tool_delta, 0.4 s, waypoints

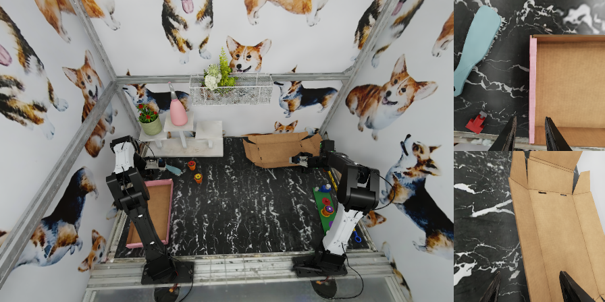R 365 815 604, -58 68 44, 9 -49 87, 61. L -383 803 521, 23 97 4, 11 1 -99, 30. Camera 895, 0 76 65, 100 0 0

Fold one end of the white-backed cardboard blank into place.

R420514446492486487499 L500500500500500500501
